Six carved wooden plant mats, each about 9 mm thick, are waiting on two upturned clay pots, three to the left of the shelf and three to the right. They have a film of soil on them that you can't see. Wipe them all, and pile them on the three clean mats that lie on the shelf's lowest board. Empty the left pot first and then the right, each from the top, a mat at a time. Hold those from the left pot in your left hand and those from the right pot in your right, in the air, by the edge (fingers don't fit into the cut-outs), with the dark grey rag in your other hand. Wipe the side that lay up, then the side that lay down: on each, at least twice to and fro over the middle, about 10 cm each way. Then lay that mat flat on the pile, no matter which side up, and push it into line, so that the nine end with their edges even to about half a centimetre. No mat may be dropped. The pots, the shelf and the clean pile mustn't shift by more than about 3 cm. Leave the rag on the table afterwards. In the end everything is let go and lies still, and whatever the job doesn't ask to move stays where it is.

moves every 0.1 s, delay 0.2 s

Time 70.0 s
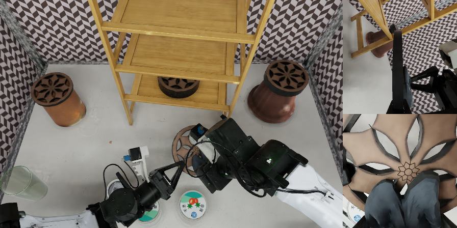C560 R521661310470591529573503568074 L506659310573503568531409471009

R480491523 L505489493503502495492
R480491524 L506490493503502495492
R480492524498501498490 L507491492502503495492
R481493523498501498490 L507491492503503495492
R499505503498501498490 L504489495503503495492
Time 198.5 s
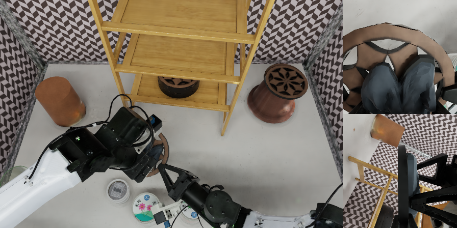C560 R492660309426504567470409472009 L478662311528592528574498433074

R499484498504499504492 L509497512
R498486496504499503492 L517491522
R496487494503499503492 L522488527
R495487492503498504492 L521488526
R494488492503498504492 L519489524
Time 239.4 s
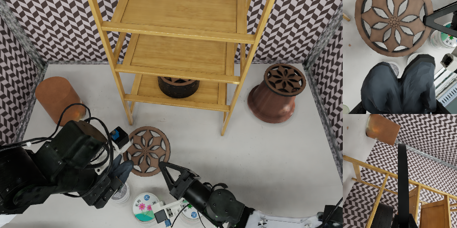C560 R493658309425502567472409471009 L464642296527592528573499432074

R501492502
R501492501
R501493501
R500495501
R500497501
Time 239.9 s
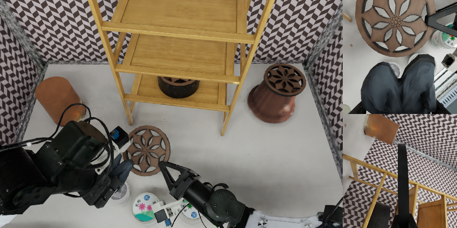C560 R493656309425499567473409469009 L464642296526592529574500433074

hold
hold
hold
hold
hold
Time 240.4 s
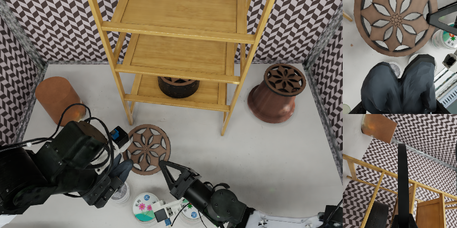C560 R493655309426498567474409468009 L464642296526592529574500433074

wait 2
L506512506
L511525512499500499490
L514533515
L516540517497501499490
L519540519
L516535517
L516532516
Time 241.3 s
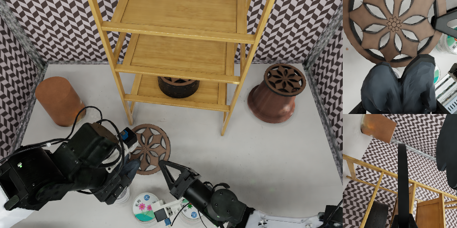C560 R493655309426498567474409468009 L469653301526592528574500433074

L515529515
L514528514
L512528513
R499502498 L517514519
R497499495 L522503525
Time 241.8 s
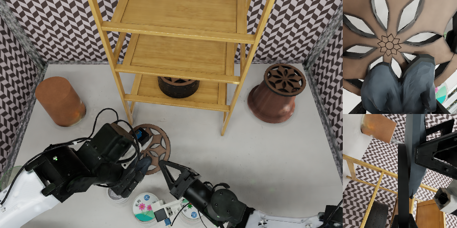C560 R494657311427500568472409470009 L474661306527592529574499433074

R495497493 L525496528498502500490
R493494490501496503492 L526490531
R492494489501496503492 L524490529
R492493489501496503492 L521493526497501501490
R492494489501497503492 L521494526497501502490
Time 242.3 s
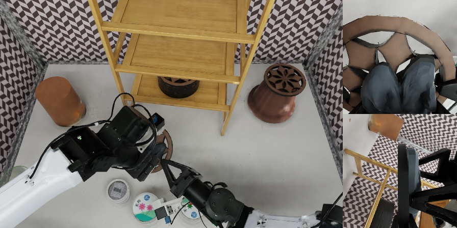C560 R494659311428502570469409471009 L485656318529591530574498432074

R492493489502497503492 L520494527496501502490
R492494490502497503492 L519495526496501502490
R495491493502497504492 L501507506496501502490
R497489496502497504492 L483520484496501503490
R498488497502497504492 L473526473496501504490
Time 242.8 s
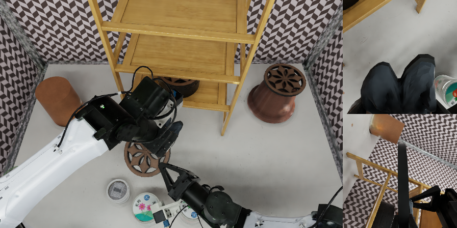C560 R492660309428503569469409472009 L494651327530590530574498432074

R499486498503498504492 L470527469496501503490
R501485500503498504492 L472524472
R501485500503498504492 L475523474
R502484501503498504492 L474523473
R503484501503499504492 L474523473
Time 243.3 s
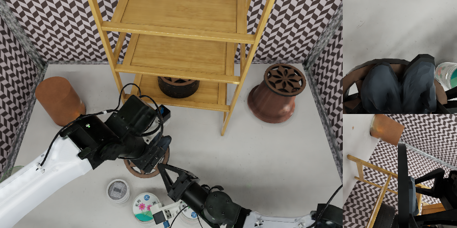C560 R492660309427503568470409472009 L483658316529592528574498432074

R502485500503499504492 L475523473
R500487498502499503492 L492511493
R498489496502498503492 L510500512
R498490495502498503492 L519494523
R497490494502498503492 L523491527
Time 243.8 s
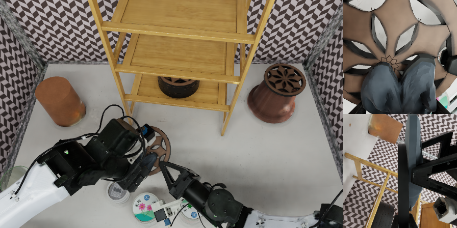C560 R493659310427502568470409471009 L478662310529592528574498432074

R495491492502498503492 L522491527
R495491491502498503492 L520493524498501502490
R494492490502498503492 L521493525497501502490
R493492490502497503492 L521494526497501503490
R493493491502497503492 L519495524497501503490
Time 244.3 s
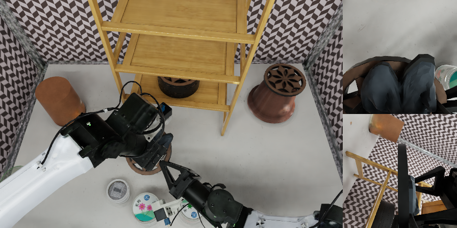C560 R493659310428503569470409472009 L488654321530591530574498432074

R495492493502497503492 L501508504497501503490
R496490495503497503492 L482520483496501503490
R497489496503497504492 L474526474496501504490
R499486498503498504492 L471526470496501503490
R500486499503498504492 L473524472
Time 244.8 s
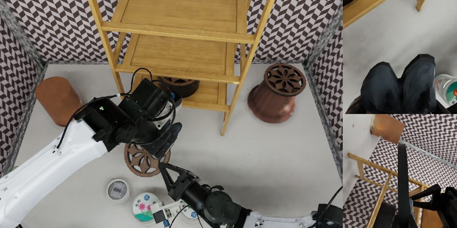C560 R492660309427503569469409472009 L489655321529591528574498432074

R501486500503498504492 L475524474
R501485500503498504492 L473524473
R503485501503498504492 L474524472
R503485501503499503492 L475523473
R505486501501501503492 L477504476499500502490
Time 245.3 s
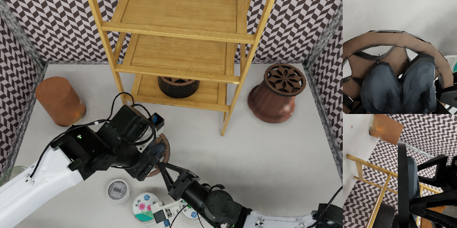C560 R493659310427503568470409472009 L478661311529591528573498432074

R507488501499504503492 L480487480
R508492503497506502492 L481478481
R511493506495510502492 L477474477499499503490
R514493508494513502492 L474473474499499504490
R517491508494515504492 L470475470498499505490
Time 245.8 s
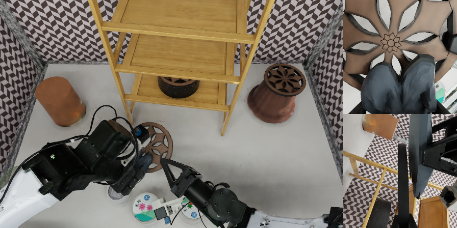C560 R495655311429499571474407473009 L473655305530590530574498432074

R518490509494516505492 L466481466497499505490
R519492510494516505492 L464487464497499505490
R520492510493517505492 L462493461497499505490
R515495507495512503492 L472498472496499505490
R517493507495514505492 L472500472496499504490
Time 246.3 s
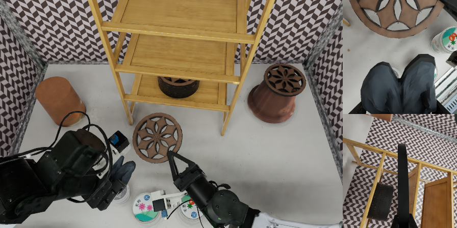C560 R500649315444498583478404483009 L462644292531589533574500432074

R520492509494516506492 L471501471496499504490
R518493507495515505492 L476501475497499504490
R521490509495517507492 L482503483497499504490
R523491509495519508492 L489505491497499504490
R519495507496515506492 L494507497496499505490
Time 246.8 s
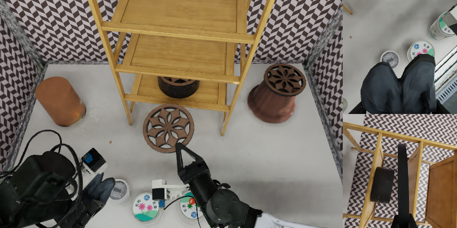C560 R505645318457497590485402490009 L454641284532589534573499432074

R519494507496515507492 L496506498497499504490
R518494507497515506492 L497506499497499504490
R517493507497515507492 L497505499498499503490
R511495507497513505492 L498504499498500503490
R505500507497510503492 L498503499
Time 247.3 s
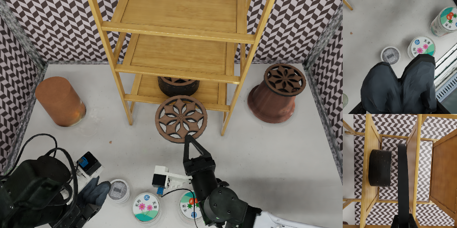C560 R511640321475496597495400494009 L453642284529590532574500433074

R501503507497508500492 L499502499
R499505506497507499492
R500504505497506499492
R498505504497504498492
R497506503498503497492
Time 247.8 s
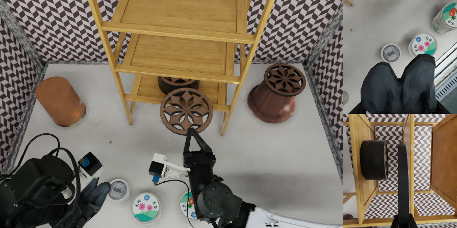C560 R512637324485496599501400496009 L453643283528591531574500433074

R497508502498502496492
R498509501498501496492
R500506500498501497492
R500505500498501497492
R500505500499501497492
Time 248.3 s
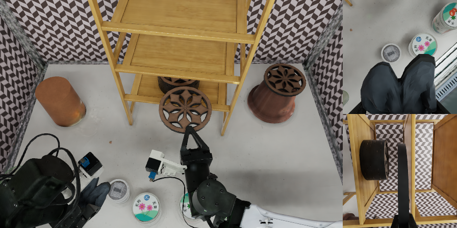C560 R511638325487496599501400496009 L453643283528591531574500433074

R500505500499501497492
R500505500499501497492
R500505500499500497492
R500504500499500497492
R500502499
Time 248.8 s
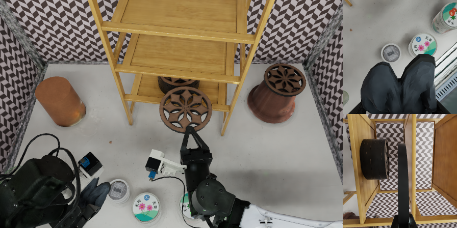C560 R511638325488497599501400497009 L453643283528591531574500433074

R500501499
R500500500
hold
hold
hold
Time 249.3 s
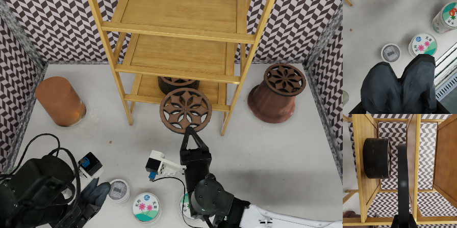C560 R511639325488498599498400498009 L453643283528591531574500433074

R499499509
R498500519
R496500532
R494502540500500501492
R492502542
R490502541500498502492
R490501541501497502492
R490501542501497503492
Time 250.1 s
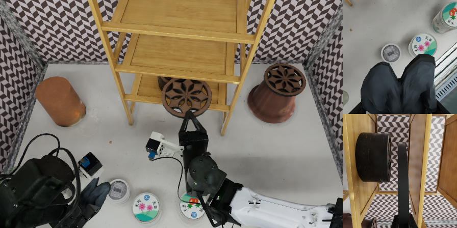C560 R511640340493499600496400499009 L453643283528591531574500433074

R491502539501497503492
R493501534501497504492
R494500528501497504492
R495499518501497504492
R495500515501497504492
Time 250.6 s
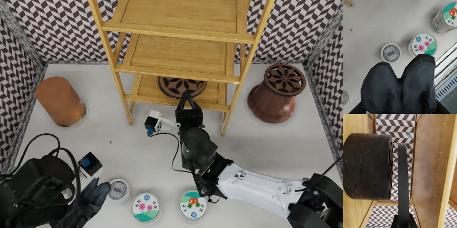C560 R509642355493499600496400499009 L453643283528591531574500433074

R496502514500497504492
R497502515500497504492
R499502513500498504492
R497504509500498503492
R495507507499498502492
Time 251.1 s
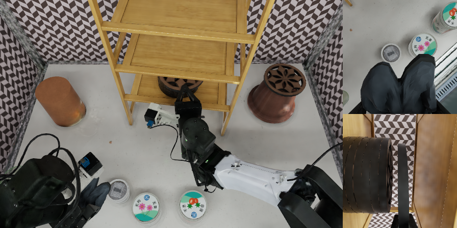C560 R509642360492499600498400499009 L453643283528591531574500433074

R495508506
R496507505499499501492
R497507505
R498505504
R498503504
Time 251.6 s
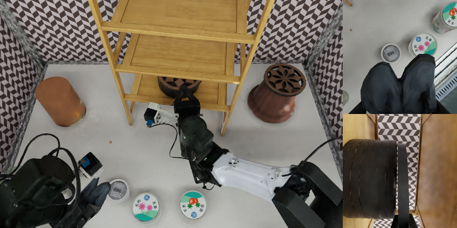C560 R508645361491501600497400500009 L453643283528591531574500433074

R499502503
R499502503
R499502503
R499502503
R499501503
R500501502
hold
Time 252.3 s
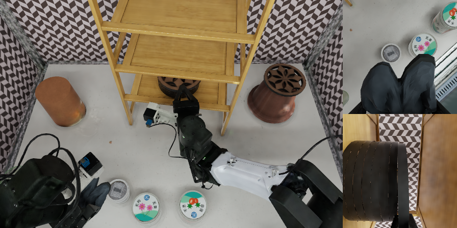C560 R507645362491500600498400500009 L453643283528591531574500433074

hold
hold
hold
R500500500500500500540
R500500500500500500540
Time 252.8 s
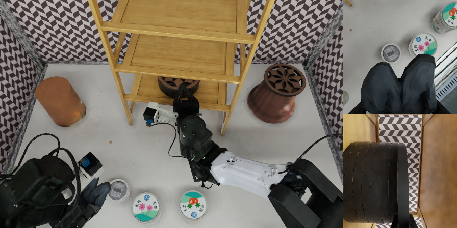C560 R507646362490500600499400500009 L453643283528591531574500433074

R500500500500500500534
R500501500500500500508
hold
hold
hold
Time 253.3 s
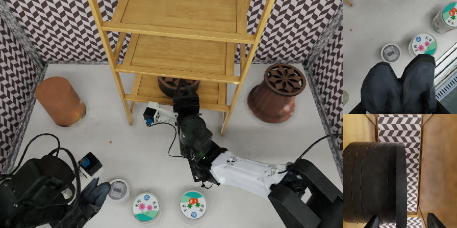C560 R507645362490500600499400500055 L453643283528591531574500433074

hold
R501498494
R502496488
R503495478
R505495470
R505485465
R507478467503501501500
R514472482504502501500
R520473495505503500500
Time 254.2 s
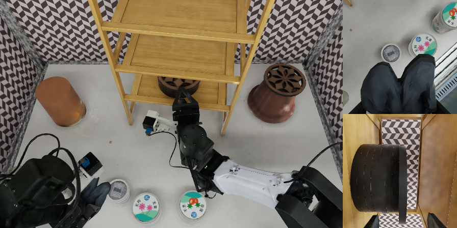C560 R507643354488500599500400500055 L453643283528591531574500433074

R515482503503503499500
R508491504502502498500
R500495502
R496495503
R496495503
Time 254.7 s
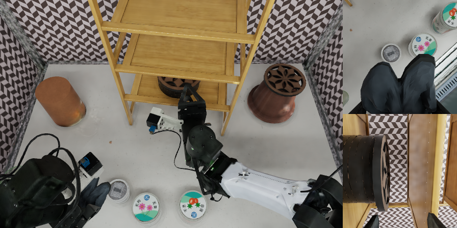C560 R510638354491496599500400496055 L453643283528591531574500433074

R495498503
R495500503
R496499503
R497498501
R499496500
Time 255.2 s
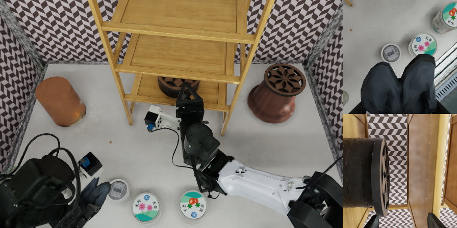C560 R509639356491496599500400496055 L453643283528591531574500433074

R499495499
R499496500
R499496499
R500497500
R500498499
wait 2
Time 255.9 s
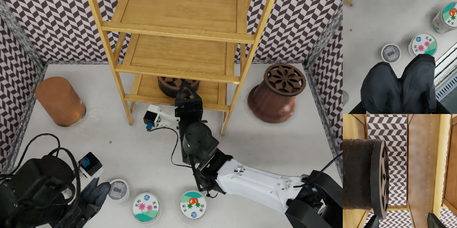C560 R508638356491496599499400496055 L453643283528591531574500433074

R498506500498500500460
R497513500497500500460
R495519501495500500473
R494526501494500499493
R495523503495500500500
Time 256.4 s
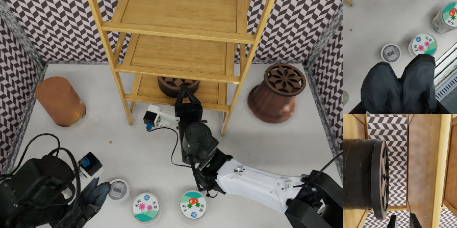C560 R508640356490497599499400497010 L453643283528591531574500433074

R497519505496500500500
R499513508497500500500
R499507511
R499505512
R500506513
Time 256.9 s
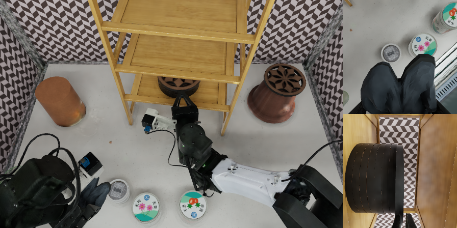C560 R506645358490500600498400499007 L453643283528591531574500433074

R500508509
R499509508
R499509509
R499509509
R500510509
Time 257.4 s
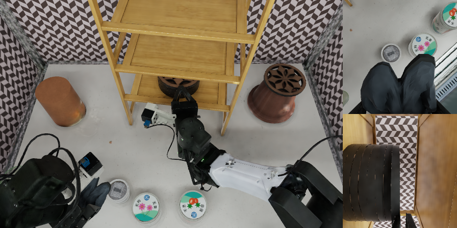C560 R506644361491499600499400498007 L453643283528591531574500433074

R500510508
R499510506
R500510504
R500509502
R500510502
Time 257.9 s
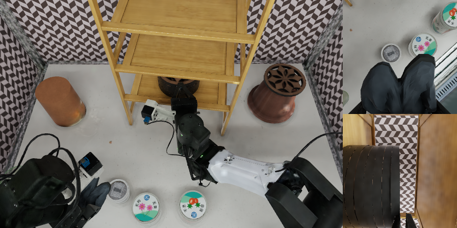C560 R506644363491498600499400498007 L453643283528591531574500433074

R500509502
R500509502
R500508502
R501506502
R500504501
hold
